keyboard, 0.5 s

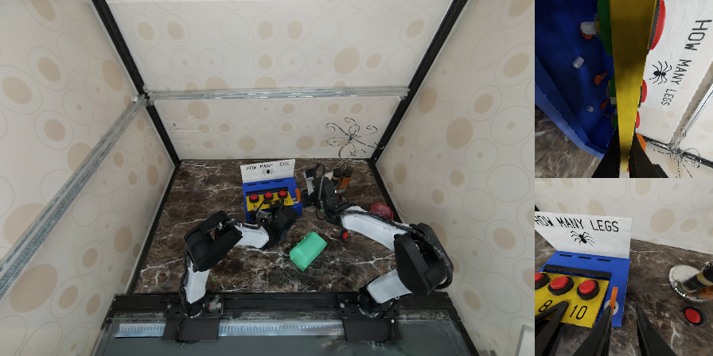R 153 710 535, -26 54 80, 95 0 31, 29. L 37 773 509, 2 34 94, -5 -94 34, 8. Camera 883, -1 76 65, 100 1 0

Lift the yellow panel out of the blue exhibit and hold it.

L> r17 s3 x8
